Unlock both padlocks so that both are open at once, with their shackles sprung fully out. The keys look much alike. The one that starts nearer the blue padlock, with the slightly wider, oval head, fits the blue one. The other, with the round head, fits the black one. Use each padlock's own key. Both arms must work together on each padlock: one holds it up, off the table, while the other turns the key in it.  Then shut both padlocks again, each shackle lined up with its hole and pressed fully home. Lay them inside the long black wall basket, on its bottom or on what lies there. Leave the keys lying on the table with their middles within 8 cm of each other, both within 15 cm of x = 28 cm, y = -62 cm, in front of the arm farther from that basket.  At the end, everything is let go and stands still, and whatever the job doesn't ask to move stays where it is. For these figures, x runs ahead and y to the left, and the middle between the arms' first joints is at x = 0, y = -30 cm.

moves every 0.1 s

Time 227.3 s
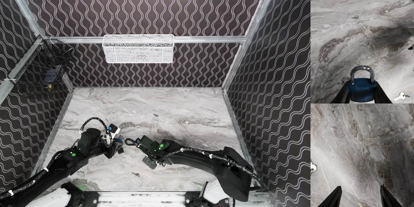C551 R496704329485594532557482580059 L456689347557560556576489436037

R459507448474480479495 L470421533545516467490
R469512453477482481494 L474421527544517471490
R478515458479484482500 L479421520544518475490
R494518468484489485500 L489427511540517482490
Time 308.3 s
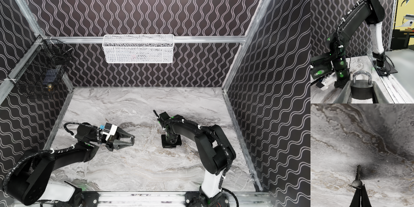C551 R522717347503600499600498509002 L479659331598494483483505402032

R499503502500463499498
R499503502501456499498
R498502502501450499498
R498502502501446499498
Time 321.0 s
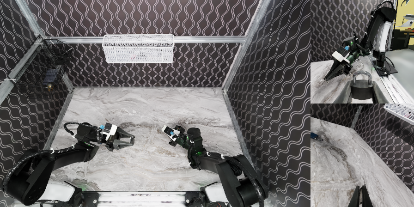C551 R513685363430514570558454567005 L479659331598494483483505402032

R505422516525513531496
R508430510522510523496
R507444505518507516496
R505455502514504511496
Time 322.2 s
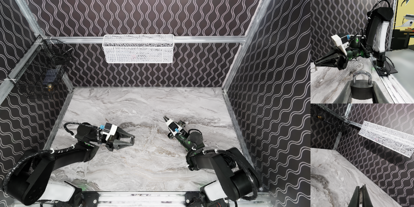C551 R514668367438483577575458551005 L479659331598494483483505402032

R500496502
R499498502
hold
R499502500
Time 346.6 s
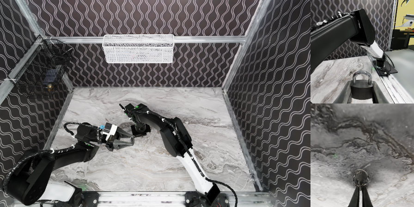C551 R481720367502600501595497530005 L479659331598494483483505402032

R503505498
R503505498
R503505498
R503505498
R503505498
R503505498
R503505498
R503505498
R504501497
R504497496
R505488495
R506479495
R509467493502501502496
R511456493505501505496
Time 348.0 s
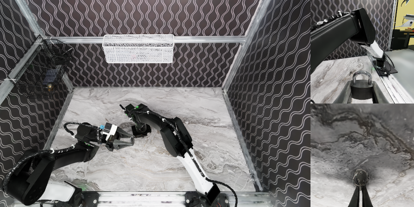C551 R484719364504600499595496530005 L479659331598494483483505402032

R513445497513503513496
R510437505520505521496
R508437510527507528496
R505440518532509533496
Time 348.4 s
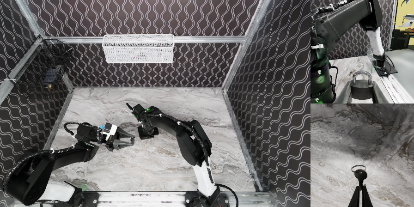C551 R492707358492599512596505527005 L479659331598494483483505402032

R503442523535510536496
R499441526536510538496
R497436529538509540496
R496432529539509541496
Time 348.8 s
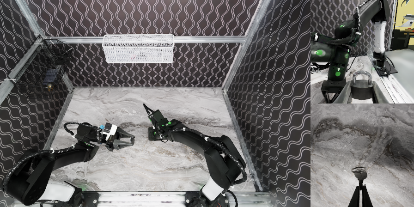C551 R499699358468586539594526521005 L479659331598494483483505402032

R498427528540509541496
R498422528541509541496
R500418526542509541496
R503414525543509542496
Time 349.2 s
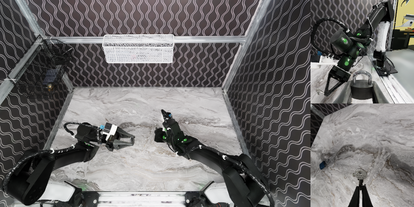C551 R503692360451559564585547522005 L479659331598494483483505402032

R506410522543509542496
R509405519544509543496
R510403516541508544496
R512402513537508545496
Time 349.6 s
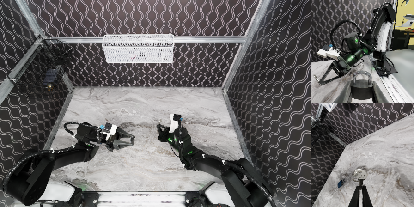C551 R505681363444523580570565530005 L479659331598494483483505402032

R512410510527506547496
R513418506519503548496
R514427502509499549496
R513434500503496549496
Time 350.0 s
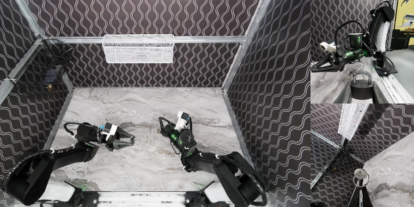C551 R508668366446495584541585532005 L479659331598494483483505402032

R511441498499493549496
R510448497496491549496
R509452497494490548496
R510453497493490548496
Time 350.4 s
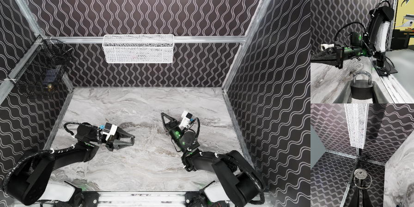C551 R509661367446483583501598521005 L479659331598494483483505402032

R510455496495490545496
R510456497496492542496
R510460498499494534496
R510462498501496527496
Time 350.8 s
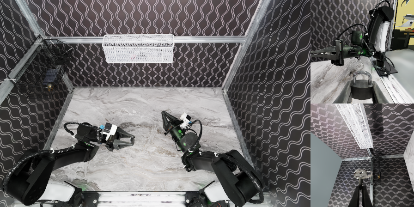C551 R510656366447477582467594506005 L479659331598494483483505402032

R508465498505499519496
R507467498507500514496
R507468498509501510496
R507469499510502508496
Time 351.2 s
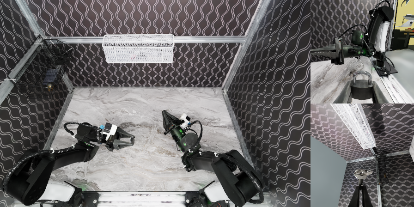C551 R511655366448475582459591502005 L479659331598494483483505402032

R506469498510502506496
R505470498510502506496
R505471498510502505496
R504475498508501505496
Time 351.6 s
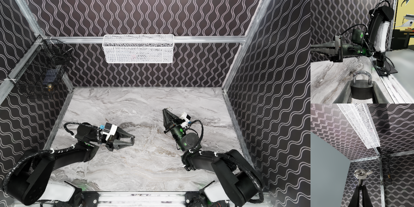C551 R511652366450471581457590506005 L479659331598494483483505402032

R503483498506501503496
R502491499503501501496
R501496499
hold
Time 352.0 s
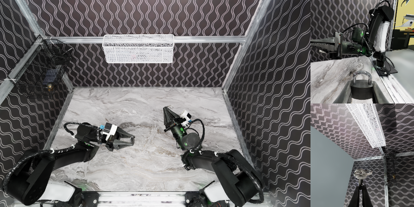C551 R512648366452465580454588511005 L479659331598494483483505402032

hold
hold
R499502501
R499503501
R499503501
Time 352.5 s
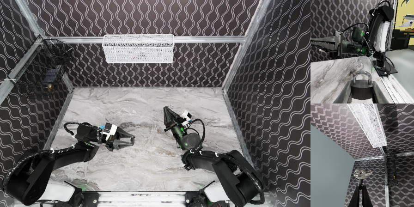C551 R512647366452464580454588511005 L479659331598494483483505402032

R499503501
R499503501
R499503501
R499502500
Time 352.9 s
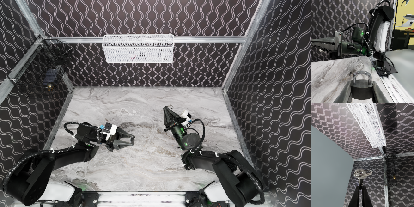C551 R512647366452465580454588511005 L479659331598494483483505402032

hold
hold
hold
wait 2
R495510507495499498496
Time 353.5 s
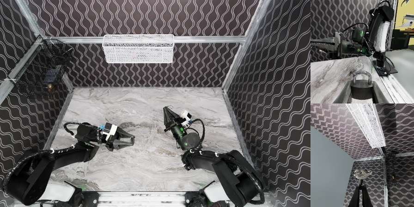C551 R512648366452465580455588511005 L479659331598494483483505402032

R491519513490499495496
R484534522482498491496
R478547529475498487496
R475562532468498484496
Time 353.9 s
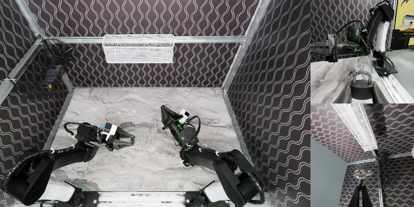C551 R508653372450479584461592499005 L479659331598494483483505402032

R475574532463498482496
R478582524460498481496
R481586515458498480496
R486585505458498480496
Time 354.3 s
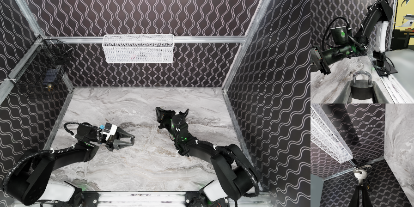C551 R503667380448511585476593473005 L479659331598494483483505402032

R490583499458499480496
R496579490459500480496
R501577482458500479496
R508571473459501479496
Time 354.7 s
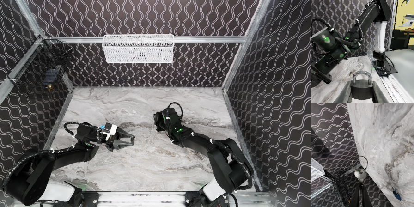C551 R499686381454553571495579439005 L479659331598494483483505402032

R512567467459501478496
R517561459459502477496
R521556454458502476496
R527548447458503475496
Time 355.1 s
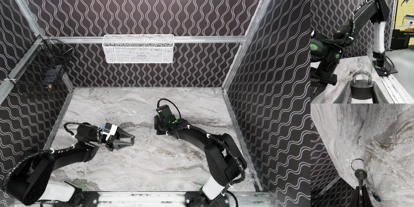C551 R501697374466580549508554416005 L479659331598494483483505402032

R532541442458503475496
R536534438459503474496
R537529435460503474496
R535528439464503476496
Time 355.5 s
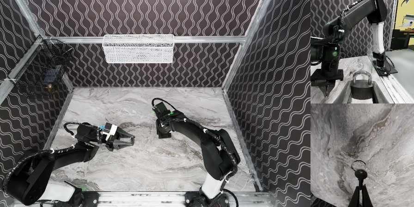C551 R507701362483596521516524404005 L479659331598494483483505402032

R533529444468503478496
R528530455475503482496
R523530466481503486496
R517526475487503490496
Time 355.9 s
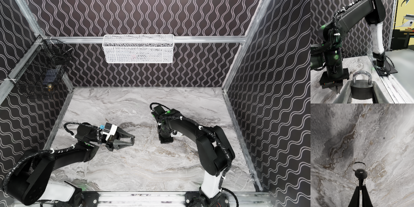C551 R512706355494600505517506402005 L479659331598494483483505402032

R514524479490503492496
R513522480491503492496
R512520482491503493496
R511517483492503493496
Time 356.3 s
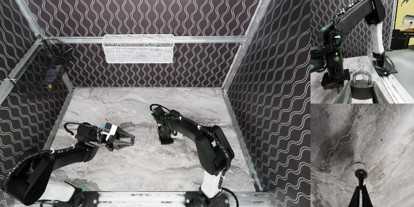C551 R512708354495600504517504402005 L479659331598494483483505402032

R512517483492503493496
R512516483492503493496
R512516483492503493496
R511514484492502493496
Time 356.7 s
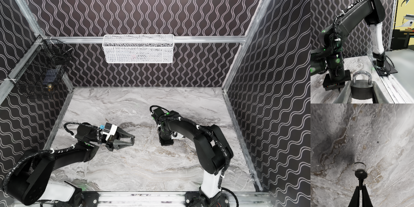C551 R513711352497600500516501401005 L479659331598494483483505402032

R509509488494501495496
R506503493497501497496
R504500496
R502499499
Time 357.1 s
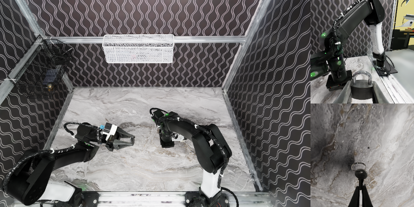C551 R515712350501600496515496401005 L479659331598494483483505402032

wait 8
R499502501
R498505500
R496508500500498500496
R494511500500497500496
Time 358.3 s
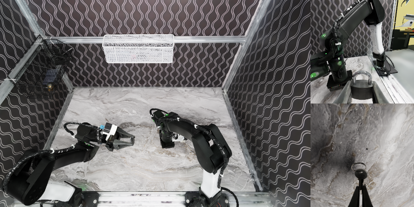C551 R515713349501600496515496401005 L479659331598494483483505402032

R490512500501496500496
R489513499500495500496
R488513498500494500496
R489512499500494500496
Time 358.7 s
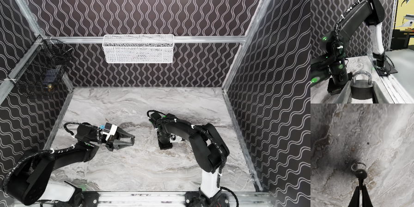C551 R512715348501600496518496402005 L479659331598494483483505402032

R490511500500495500496
R492510500500496500496
R494508501500497500496
R495507502
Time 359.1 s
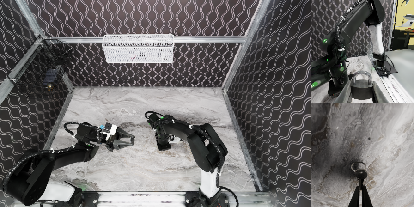C551 R511716348502600496521496402005 L479659331598494483483505402032

R496507502
R497507502
R497507502
R497507502
R497507502
R497506502
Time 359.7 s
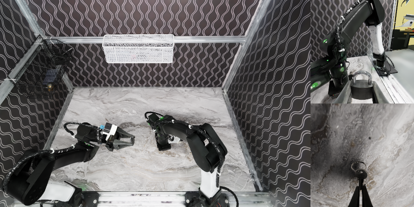C551 R510716347502600496522496403005 L479659331598494483483505402032

R497506502
R497506502
R498506502
R498505503
R498505503
R498505502
R498505502
R498505502
R498505502
R498505502
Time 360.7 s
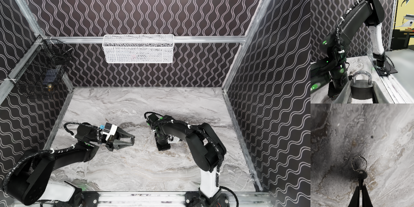C551 R510718348502600496523496403005 L479659331598494483483505402032

R499503501
R500498501
R500496500
R500496500
R500496499
R499498499
hold
R498500499
R498502499
R498503499
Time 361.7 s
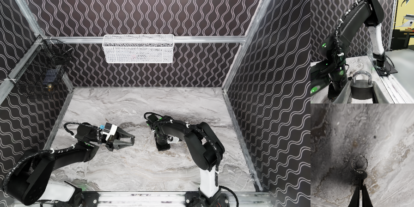C551 R509719348502600496523496403005 L479659331598494483483505402032

R498503499
R499503498
R499503498
R499503497500500501526
